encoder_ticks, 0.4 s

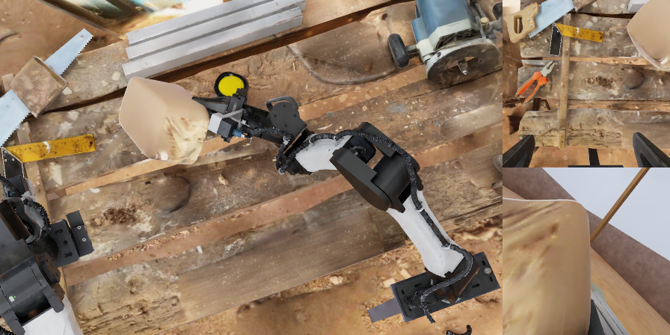R joints 30 140 77 72 -24 -34, 497 53 138, 58 80 16, 58 -54 60, 3. L joints 14 77 99 -83 7 11, 280 358 312, 49 0 -87, 1 -100 1, 94. Camera -12 115 1299, 28 -10 -95, -33 -94 0
2387,3636,2925,2871,1776,1663,3,2205,2930,3178,1100,2124,2174,94

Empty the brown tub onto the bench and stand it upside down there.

2412,3639,2962,2843,1635,1891,0,2205,2930,3178,1100,2124,2174,94
